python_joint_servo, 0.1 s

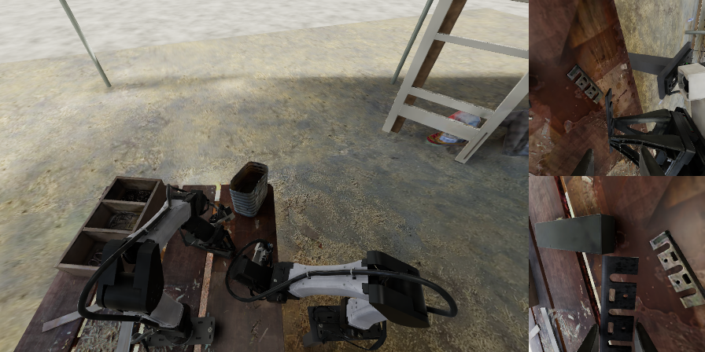R joints 73 87 45 -13 17 94, 153 79 88, 44 46 -77, -29 -74 -61, 25. L joints -7 91 63 -74 44 20, 211 116 138, -24 -67 -71, -28 -65 71, 32. Camera -91 14 849, 66 -3 -75, -3 -100 1
right.servo_j([1.278, 1.513, 0.791, -0.222, 0.298, 1.640])
right.gripper.move(0.025)
left.servo_j([-0.126, 1.594, 1.099, -1.299, 0.770, 0.357])
left.gripper.move(0.032)

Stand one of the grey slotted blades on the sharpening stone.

right.servo_j([1.283, 1.462, 0.802, -0.227, 0.317, 1.641])
right.gripper.move(0.015)
left.servo_j([-0.133, 1.615, 1.079, -1.306, 0.800, 0.346])
left.gripper.move(0.031)
